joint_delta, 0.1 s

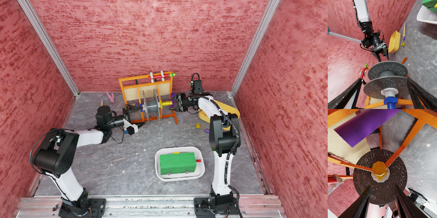R joints 7 121 98 -29 -50 83, 493 -108 161, 28 81 -52, -72 -18 -67, 49. L joints -17 102 48 48 55 76, 381 49 197, 32 -95 -6, -33 -5 -94, 92. Camera -131 -60 883, 63 -1 -77, -1 -100 0

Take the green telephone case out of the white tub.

R471493499492519488501 L460415460365520409501
